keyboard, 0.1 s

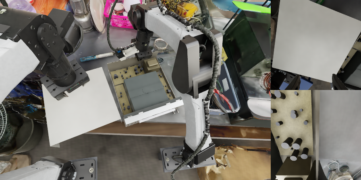R 50 509 422, -3 100 6, -34 -7 94, 2. L -174 392 192, -10 99 10, 74 1 67, 57. Camera 585, 5 89 44, 100 -6 0

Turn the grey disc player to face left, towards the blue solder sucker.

R> d9 w3 e2 x2 L> d8 f2 w5 q2 l1 x1
